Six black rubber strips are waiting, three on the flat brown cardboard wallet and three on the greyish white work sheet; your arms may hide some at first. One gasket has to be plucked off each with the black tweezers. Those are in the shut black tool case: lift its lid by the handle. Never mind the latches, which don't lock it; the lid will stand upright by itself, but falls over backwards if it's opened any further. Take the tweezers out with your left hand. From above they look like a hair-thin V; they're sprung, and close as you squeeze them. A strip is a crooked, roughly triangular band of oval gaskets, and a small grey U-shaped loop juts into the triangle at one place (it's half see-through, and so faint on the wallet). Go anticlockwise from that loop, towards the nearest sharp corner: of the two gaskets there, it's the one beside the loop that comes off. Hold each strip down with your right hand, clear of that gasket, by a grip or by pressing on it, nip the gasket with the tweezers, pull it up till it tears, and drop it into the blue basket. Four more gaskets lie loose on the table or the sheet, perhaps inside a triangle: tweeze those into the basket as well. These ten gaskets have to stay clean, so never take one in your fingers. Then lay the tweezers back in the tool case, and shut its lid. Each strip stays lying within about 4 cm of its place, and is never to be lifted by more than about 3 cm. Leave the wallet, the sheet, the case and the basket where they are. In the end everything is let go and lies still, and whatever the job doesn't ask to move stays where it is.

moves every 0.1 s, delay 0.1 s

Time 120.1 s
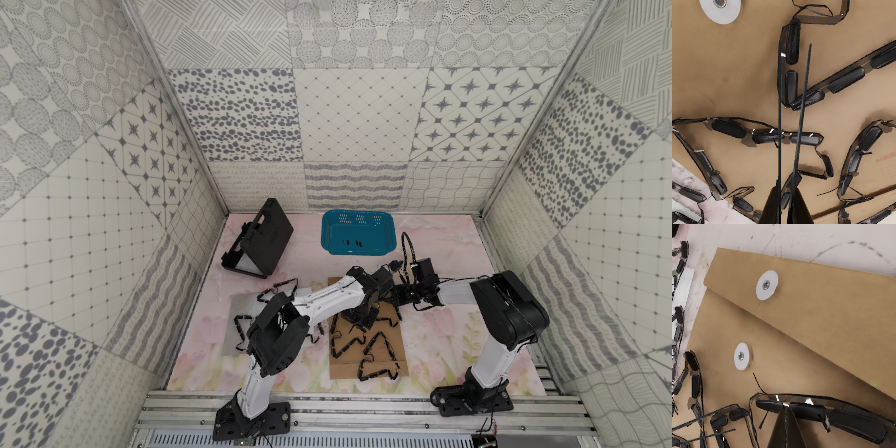C549 R534725359427566518566562541000 L514713332496600499586503449007

R500503500 L500505500
hold
hold
hold
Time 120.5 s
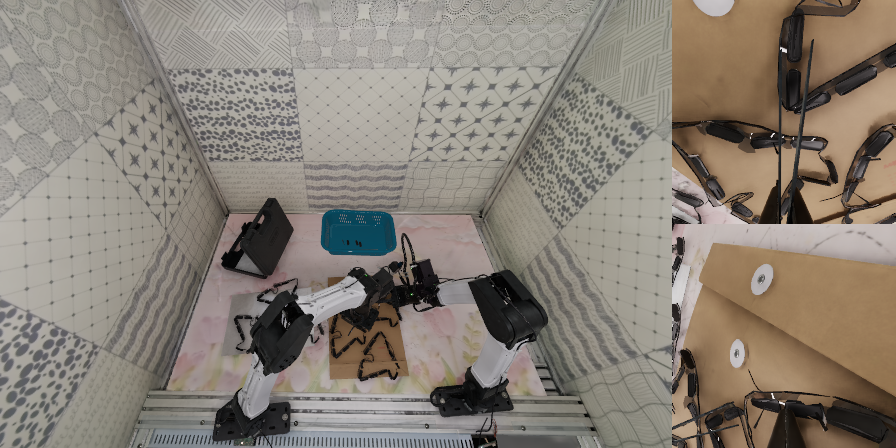C549 R534725358427566517566563541000 L514715332494600498586504449007

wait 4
R501504500499500499500
R501507499498500499500
R501506499
R502506499
R503506499498501498500
R503506499498501498500
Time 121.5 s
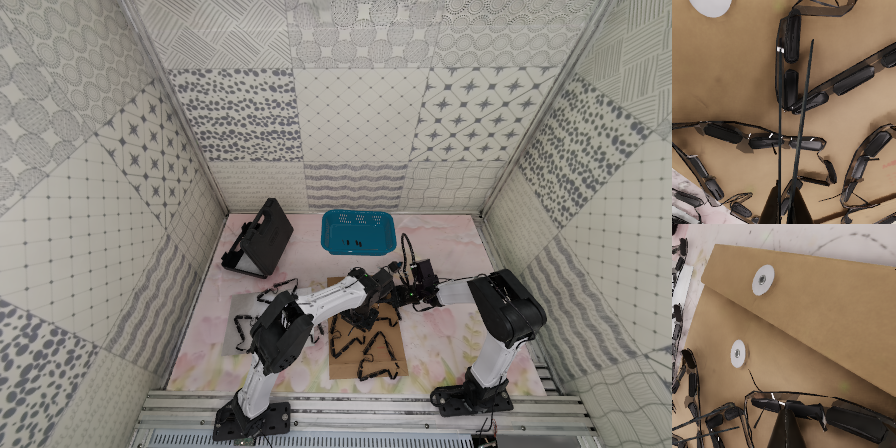C549 R534725359426565517565563541000 L514715332495600498586504449007

R503506499498501497500
R503506498498501497500
R503506499498501497500
R503506499498501497500
R503506498498501498500
R503505497498501498500
R503505497498501498500
R503505498
R503505498
R501502499499500499506 L500501500
R500499500500500500500 L499501500
L499501499500500501495
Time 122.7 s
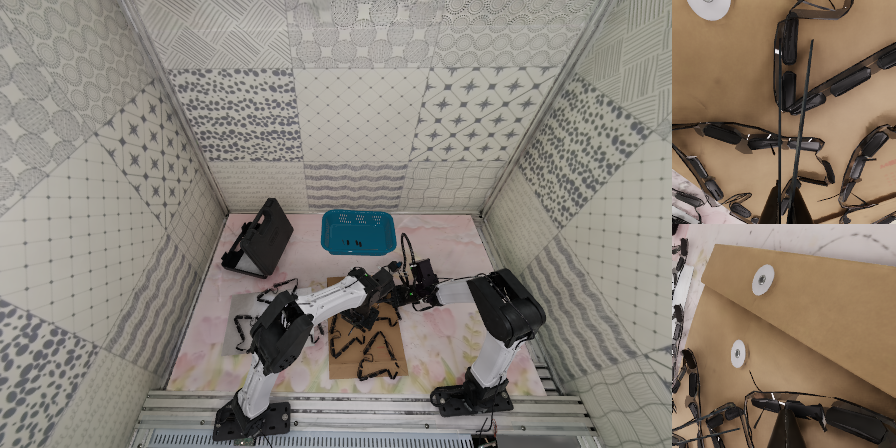C549 R533725359426565517565564541000 L514715332495600498586504449007

L499502499500500501495
L500501499
L499502499
L500492502502499499500
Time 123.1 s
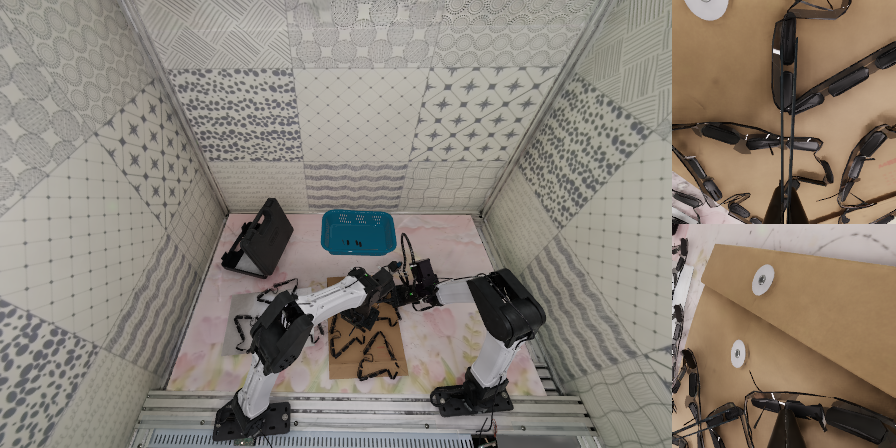C549 R533725359426565517565564541000 L515715332495600497586503449003

L502482504503499497506
L504479507503499498500
L506477511502500499500
L506472512
L506471512
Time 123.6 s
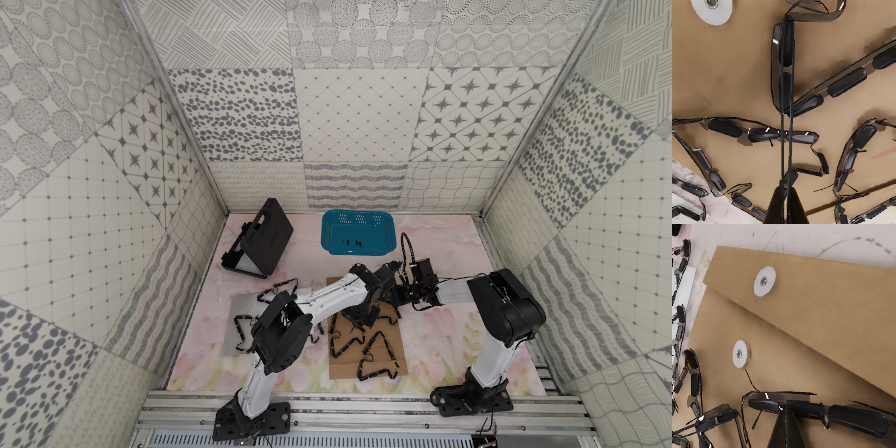C549 R533725359425565517565564542000 L515711333493600496586504450003

R501502499 L504469509503500498500
R502502498 L504467507503500497500
R502503498 L503474505503500497500
R503504498 L502481503503500497500
